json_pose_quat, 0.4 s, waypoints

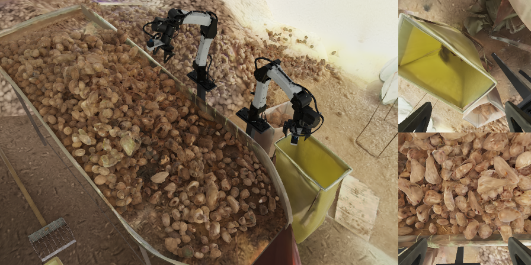R 275 -276 312, 48 -1 -87, -2 -100 0, 94. L 28 530 151, 2 14 -99, 50 -86 -11, 90. Camera 1114 997 1516, -42 -47 -78, -75 66 0
{"right": {"position": [0.275, -0.276, 0.312], "rotation": [0.001, 0.968, -0.012, 0.250], "gripper": 0.094}, "left": {"position": [0.028, 0.530, 0.151], "rotation": [0.066, -0.964, -0.257, -0.028], "gripper": 0.090}}

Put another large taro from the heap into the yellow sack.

{"left": {"position": [0.166, 0.490, 0.193], "rotation": [0.079, -0.993, -0.007, -0.090], "gripper": 0.091}}
